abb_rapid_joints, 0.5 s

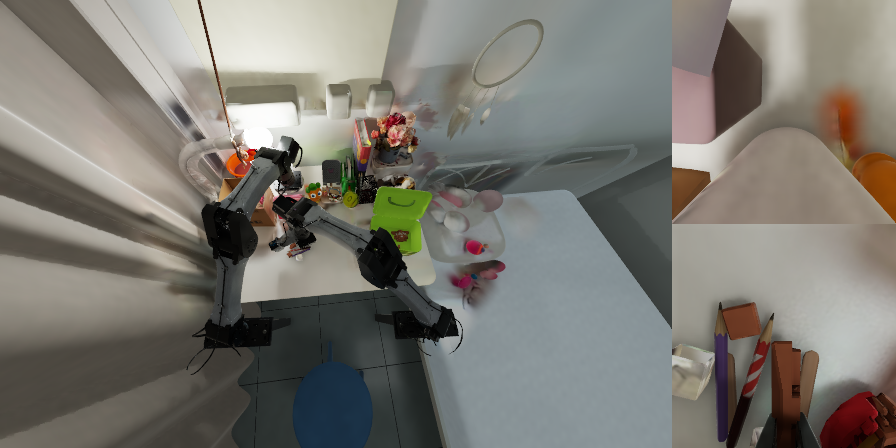R joints 52 146 131 -67 -6 -65, 306 115 23, -1 17 -98, 89 46 7, 13. L joints -18 143 134 -67 -6 -20, 522 155 71, 28 2 -96, 4 -100 -1, 30. Camera 51 2 730, 41 -3 -91, -4 -100 2
T_ROB_R: MoveAbsJ [52.1,145.7,130.7,-67.2,-6.3,-65.4], vmax, fine, tool0;
T_ROB_R: g_MoveTo 13.0;
T_ROB_L: MoveAbsJ [-18.2,142.6,134.1,-66.7,-6.1,-20.2], vmax, fine, tool0;
T_ROB_L: g_MoveTo 30.2;

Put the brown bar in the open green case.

T_ROB_R: MoveAbsJ [51.4,145.2,130.4,-67.5,-6.8,-66.1], vmax, fine, tool0;
T_ROB_R: g_MoveTo 0.0;
T_ROB_L: MoveAbsJ [-18.2,142.0,134.0,-66.1,-6.4,-20.1], vmax, fine, tool0;
T_ROB_L: g_MoveTo 31.2;
